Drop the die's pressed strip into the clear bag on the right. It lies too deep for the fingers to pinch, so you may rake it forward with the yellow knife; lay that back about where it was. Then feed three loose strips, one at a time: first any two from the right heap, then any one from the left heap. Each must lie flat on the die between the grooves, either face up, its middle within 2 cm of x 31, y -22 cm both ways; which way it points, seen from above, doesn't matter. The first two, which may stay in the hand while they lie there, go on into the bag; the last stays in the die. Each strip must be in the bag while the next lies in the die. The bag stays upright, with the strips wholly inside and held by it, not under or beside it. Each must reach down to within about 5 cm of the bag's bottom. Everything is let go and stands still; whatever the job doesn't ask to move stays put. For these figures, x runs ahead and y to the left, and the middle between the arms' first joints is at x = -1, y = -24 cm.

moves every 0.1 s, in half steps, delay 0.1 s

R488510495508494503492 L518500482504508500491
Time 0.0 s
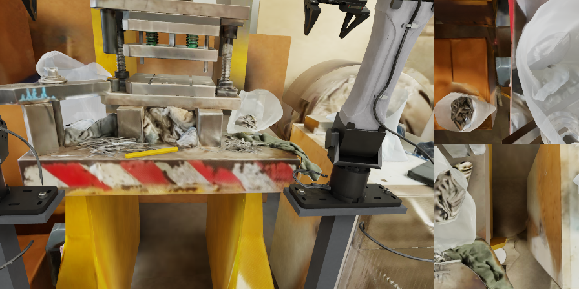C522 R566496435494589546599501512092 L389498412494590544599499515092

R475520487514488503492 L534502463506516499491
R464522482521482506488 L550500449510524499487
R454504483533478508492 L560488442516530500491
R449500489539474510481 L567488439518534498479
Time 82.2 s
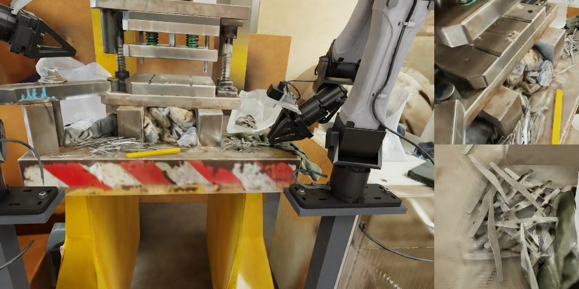C522 R536562417430570515502481598018 L429512392567538563563516424028

R472506497482488502500
R472506495481488504500
R473506493481488504500
R476508495479490504500
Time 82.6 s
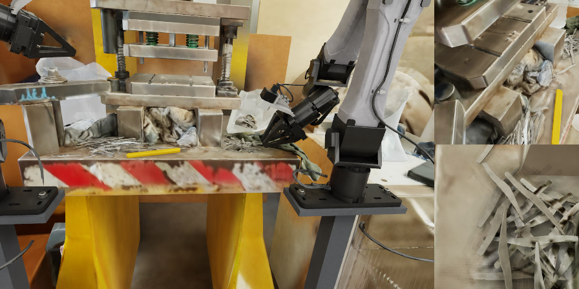C522 R532564416429570506495487599018 L429512392567538563563516424028

R480510496479492504500
R486506497484496502500
R489504493484496502500
R488504495483496504500
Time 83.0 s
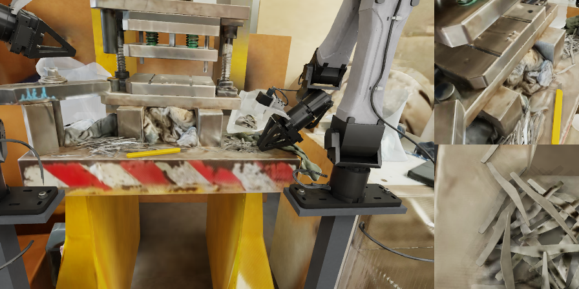C522 R531567416429570499491492599018 L429512392567538563563516424028

R488506495481496504500
R489502493484498502500
R491502487486498501500
R499504490492498497500
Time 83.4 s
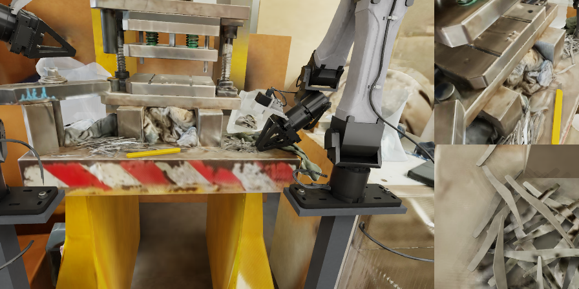C522 R530567417427568497491495599018 L429512392567538563563516424028

R505506494496500496500
R507508495498500496500
R507508495
R505508494
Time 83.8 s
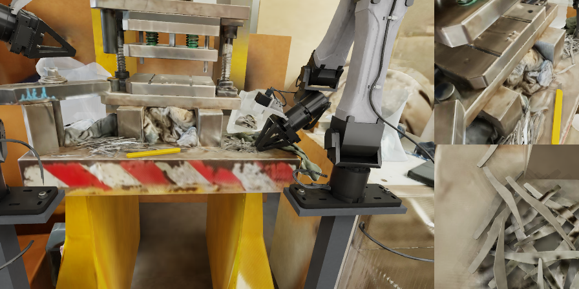C522 R530567417427568497491494599018 L429512392567538563563516424028

R503508492496498496500
R503508490496498496500
R503508490496498496500
R505508492496500496500
R505508492496500496500
R503508490496498496500
R503508490497498494500
R503508490497498494500
R505508490497500494500
R507508493497500494500
R507508493497500494500
R506512483492502497500
R507516475490502499500
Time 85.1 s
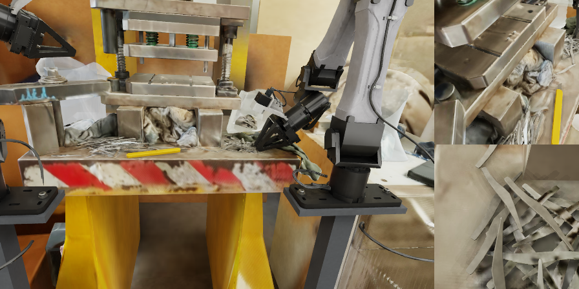C522 R529567418427568497491494599018 L429512392567538563563516424028

R505518468488502499500
R505518468486502497500
R505518468486500495500
R507518471485500492500
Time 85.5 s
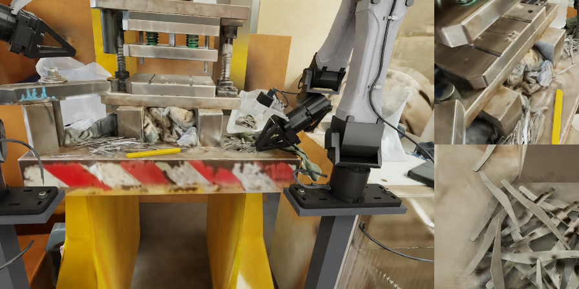C522 R529567418424565500494493600018 L429512392567538563563516424028

R508512481489498491500
R509506491493498491500
R507506491493498491500
R507506491493498491500
R507506491493498491500
R509506491493498491500
R507508491493498491500
R507506491493498491500
R507506491493498491500
R507506491493498491500
R507506491493498491500
R507506491493498491500
R507506491493498491500
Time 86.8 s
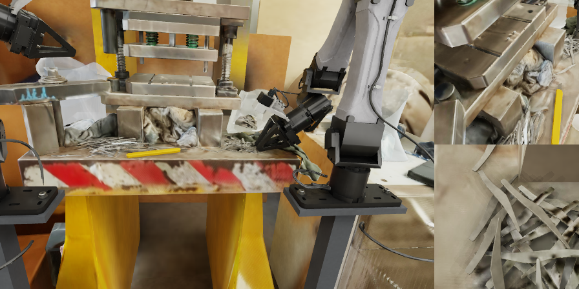C522 R530567418424565500494493600018 L429512392567538563563516424028

R505506490495498493500
R503506490496498496500
R503506492
R503506492
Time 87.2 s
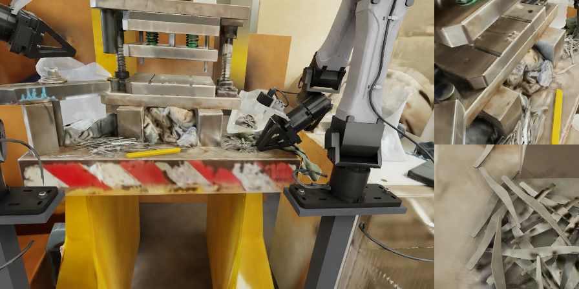C522 R530567418425567499493494600018 L429512392567538563563516424028

R503506492
R503506492
R503506492
R503506492
R501504492
R501504492
R501504492
R501504492
R501504492
R501504492496500498482
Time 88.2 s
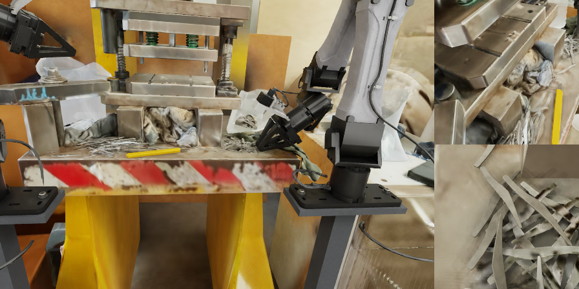C522 R530567418426567499493494600018 L429512392567538563563516424028

R501504492496500498482
hold
hold
hold
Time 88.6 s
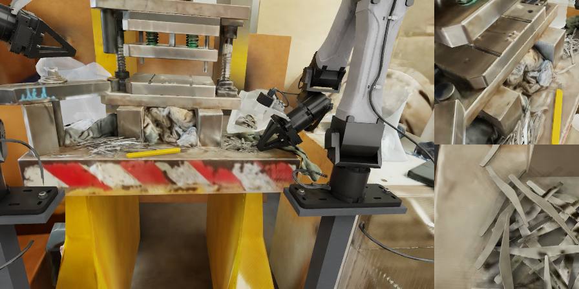C522 R530567416426567497493496600005 L429512392567538563563516424028

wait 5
R506478503
R512454505
R492432495501512506496
R469412487504524519496
R450400481505536529496
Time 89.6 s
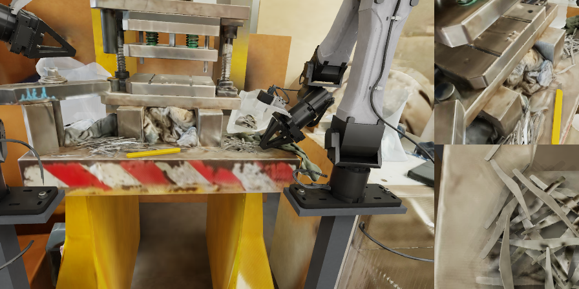C522 R532564416430571499494495600005 L429512392567538563563516424028

R438400475500542534496
R437408491502548534496
R437412505507554533496
R434416511506556535497
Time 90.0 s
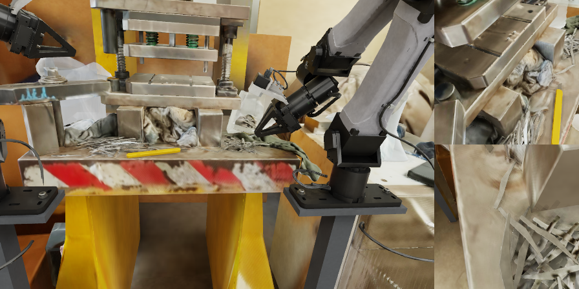C522 R526555409428569512509492599005 L429512392567538563563516424028

R434418519506556535496
R433418523506558537496
R435416527506560539497
R434402531510562543496
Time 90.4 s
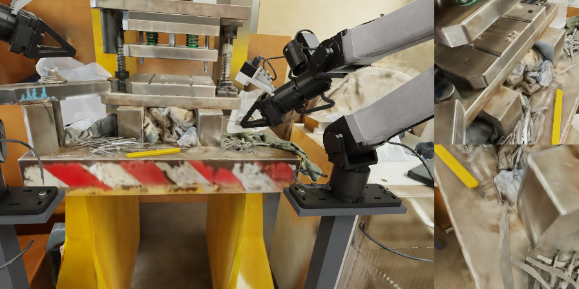C522 R515548405429563531533491594005 L429512392567538563563516424028

R434386535513564546496
R432386537515566546496
R432386537515568546497
R427380541517570548497
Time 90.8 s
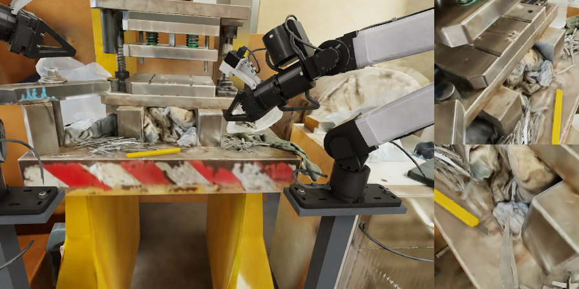C522 R507544402432559545549491587005 L429512392567538563563516424028

R423378542517570552497
R421382542518568554497
R419388540516566554496
R420396538516560554497
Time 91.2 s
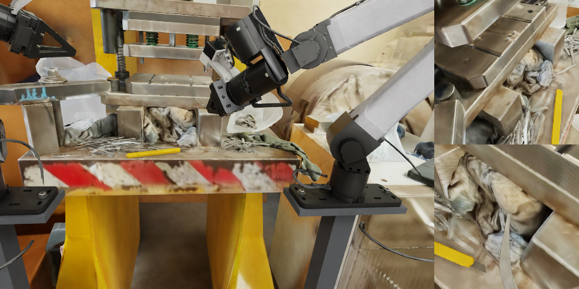C522 R496539403447552567572487568005 L429512392567538563563516424028

R422408536515552552497
R432422531511544547497
R451432523508530543497
R454436517506524539496
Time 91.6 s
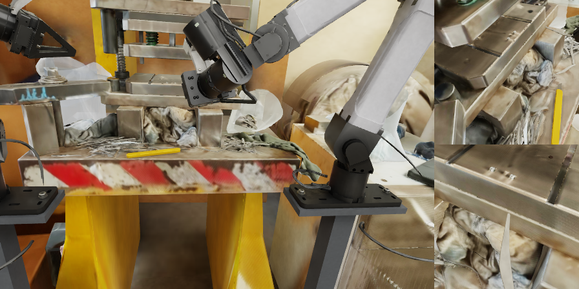C522 R487534406460543581587488549005 L429512392567538563563516424028

R456442515504520537497
R448450513503516532497
R455456509501514528497
R459460508501512526497
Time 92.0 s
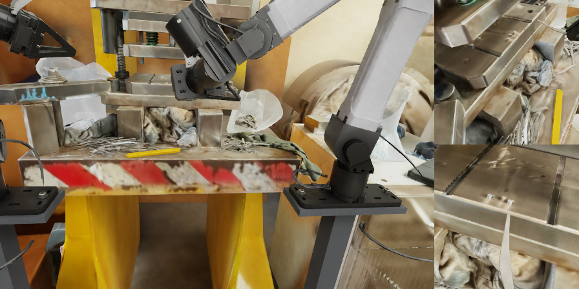C522 R483530408466538586591492540005 L429512392567538563563516424028

R461464508501512524497
R463468508500510522497
R463472508500510520497
R469472505500506518497
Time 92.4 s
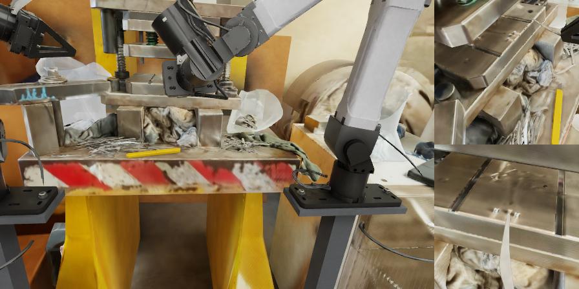C522 R479529409469535588594495534005 L429512392567538563563516424028

R476474503500504518497
R480474502498502518497
R479476504498502516497
R477476504498500516497
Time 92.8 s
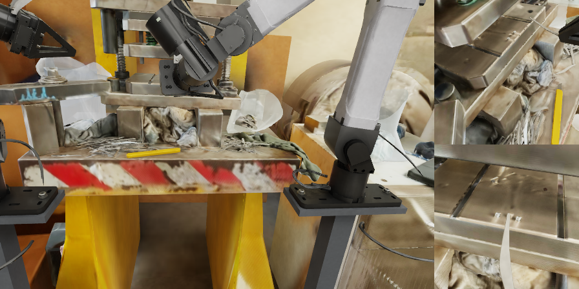C522 R479529409471534589595496532005 L429512392567538563563516424028

R477476504498500516497
R478476502498500516497
R478476502498500516497
R478476502498500516497
R477476504498500516497
R476476503498500516497
R480480502499498514497
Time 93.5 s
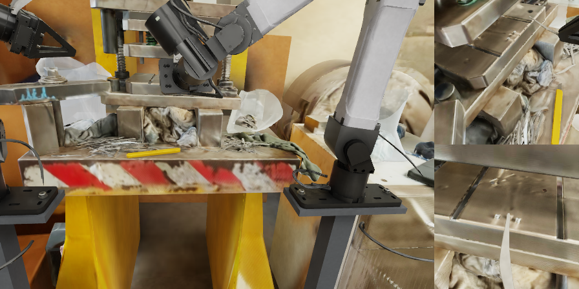C522 R478528409471534590595497532005 L429512392567538563563516424028

R482484502499498512497
R484484502499498512497
R484484502499498512497
R484484502499498512497
R484484502499498512497
R484484502499498512497
R484484502499498512497
R486486503499498512497
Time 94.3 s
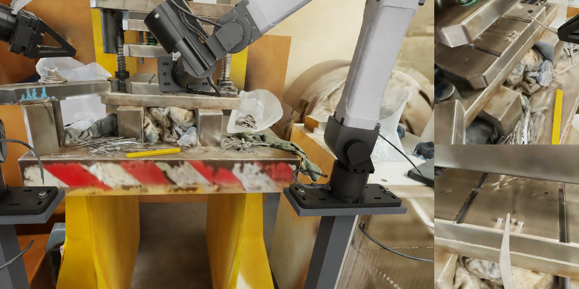C522 R478527409471534590595498532005 L429512392567538563563516424028

R488492501497498508497
R492498499
R494500499
R496502500
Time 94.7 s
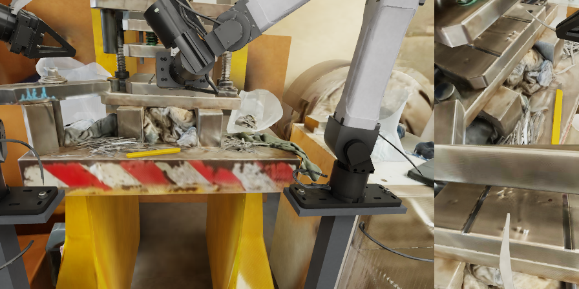C522 R476525409470532590595502532005 L429512392567538563563516424028

R496504500
R496504500
R498504500
R498506500
R496506500
R496506500
R498506500
R496506500
R495512524498506498497
R493518548499514494497
R487518565498518496497
R487514567498518498497
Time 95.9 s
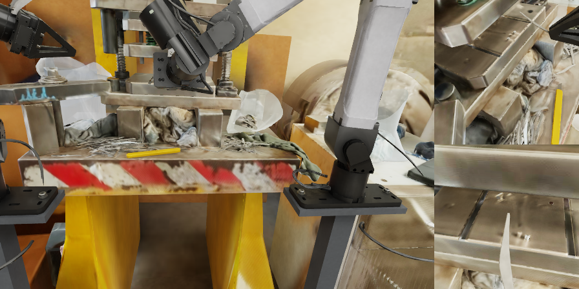C522 R475526413473532591596501528005 L429512392567538563563516424028

R491508543500512500497
R492506535498508500497
R495508532498508500497
R494510534498508498497
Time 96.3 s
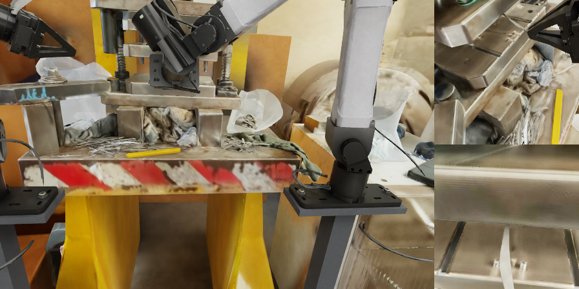C522 R473527421480533593598500521005 L429512392567538563563516424028

R499512524498506498497
R500516518498504496497
R500514518498504496497
R500514522498506498497
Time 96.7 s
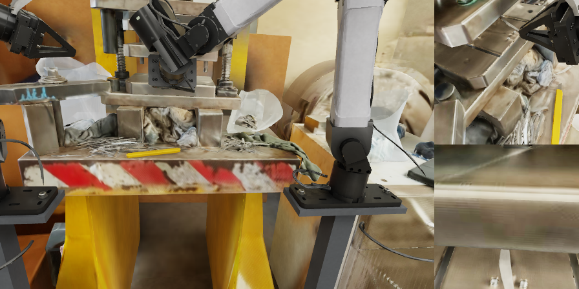C522 R473528424484533593598500517005 L429512392567538563563516424028

R500512522498506498497
R501510514
R501508508
R504506500
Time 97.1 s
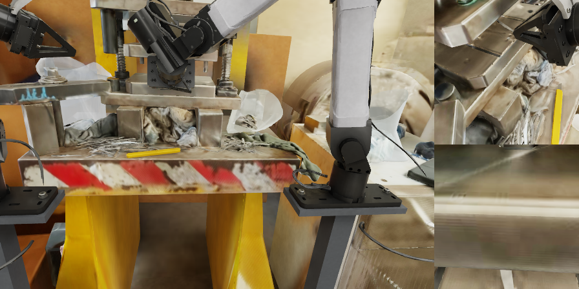C522 R472529427486533593599500515005 L429512392567538563563516424028

R502504496500500498497
R502504496
R504504498
R506504501
R506504501
R506504501
R506504501
R506504501
R506504501
R506504501
R506504501
R506504501
R506504501
R506504501
R504504498498500498514
R504506498498500498510
R504504498498500498506
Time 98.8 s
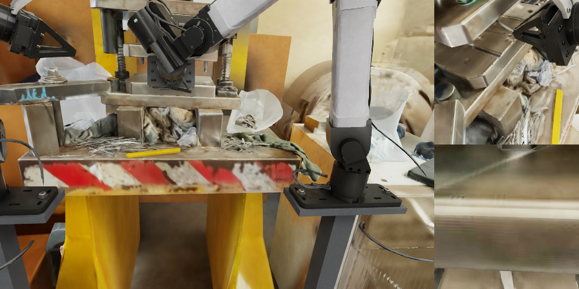C522 R472529427486533593599500515011 L429512392567538563563516424028

R504504498
R504504498
R504506498
R504504498
R502504498
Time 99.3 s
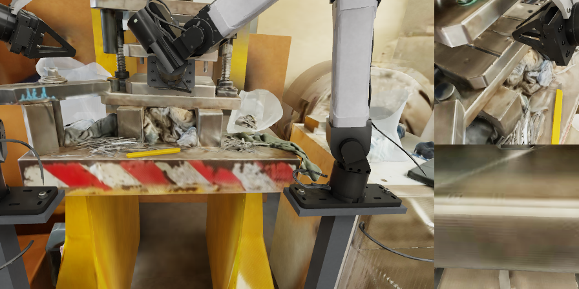C522 R472529427486533593599500515014 L429512392567538563563516424028

R502504498
R502504498
R502504498
R502504498
R502504498
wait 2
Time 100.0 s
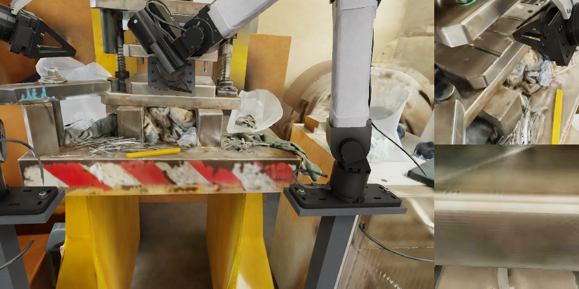C522 R473529427486533593599499515014 L429512392567538563563516424028

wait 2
R502506498
R505510494498498496500
R505516492
R505516492
R505514492
R505512494498498496487
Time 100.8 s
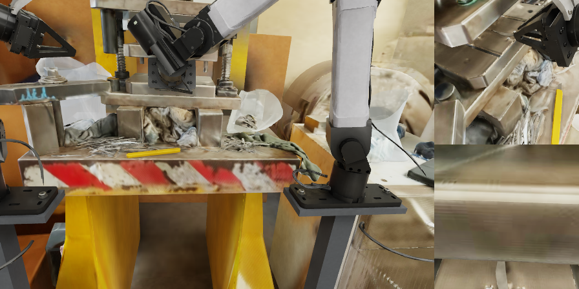C522 R473530426487533593599499514014 L429512392567538563563516424028

R505512494498498496487
R501512494
R501512494
R501512494
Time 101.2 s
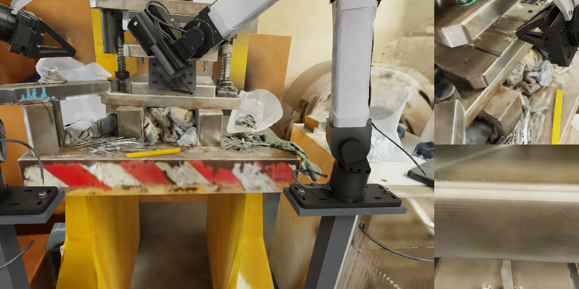C522 R473530426487533594599498514004 L429512392567538563563516424028

R498508496
R496504498498498500497
R496504498
R496504498
R496504498
R496504498
R496504498
R496504498
R496504498
R496502498
R496502498
R496502498
R496502498
R496502498
R496502498
R502478480500500500497
R508452465502500500497
R526458442496494498497
R545464432490488499497
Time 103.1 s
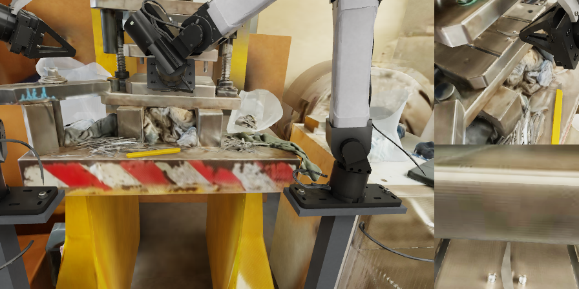C522 R473529423487535593599496516004 L429512392567538563563516424029

R559470436486486501497
R574478445484488500497
R581482454484488500497
R583484460486490501497
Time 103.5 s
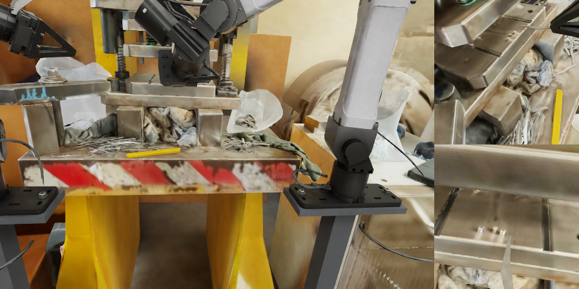C522 R481526412480542588597495524004 L429512392567538563563516424029

R588486481490494499497
R589488497492496499497
R595494510494498495497
R567492511
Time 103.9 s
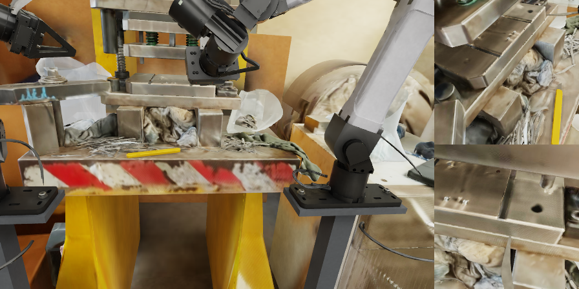C522 R494525408477549584596496529004 L429512392567538563563516424029

R565490513498498498497
R569492511498496498497
R583494515496496500497
R589488515
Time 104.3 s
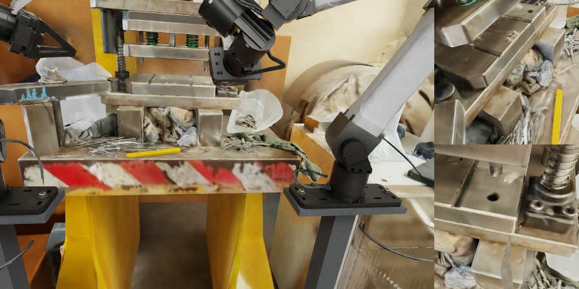C522 R506525410477552582596495529004 L429512392567538563563516424029

R585490515496494500497
R579496512496494498497
R572500526496492500497
R564504539498490502497
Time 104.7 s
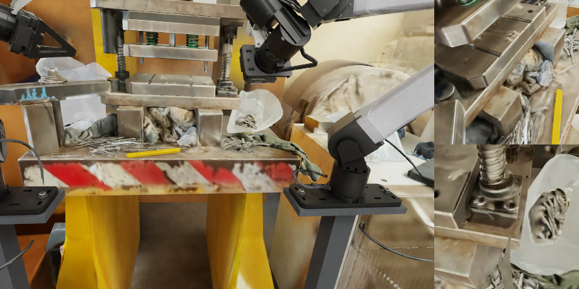C522 R521524413478554581596498528004 L429512392567538563563516424029

R548502541500488502497
R519508548498482502497
R496514558500478504497
R490518571499480506497
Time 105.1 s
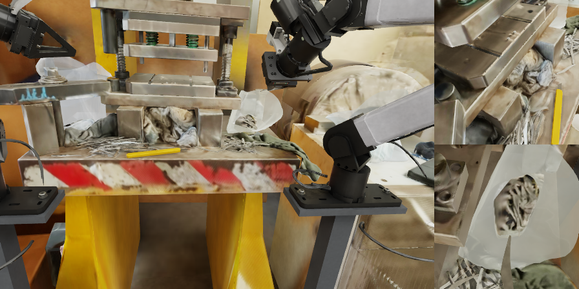C522 R534529419482561577597497524004 L429512392567538563563516424029

R482508556505482507497
R473498566509482507497
R472492577513484509497
R481486588515490510497
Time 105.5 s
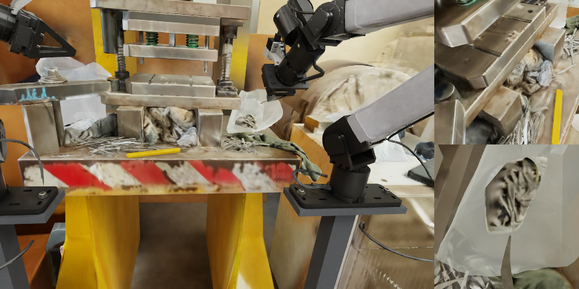C522 R535537426482569570596497528004 L429512392567538563563516424029

R482496591517492510497
R477492584519490510497
R477482582525492513497
R481476568525494511497
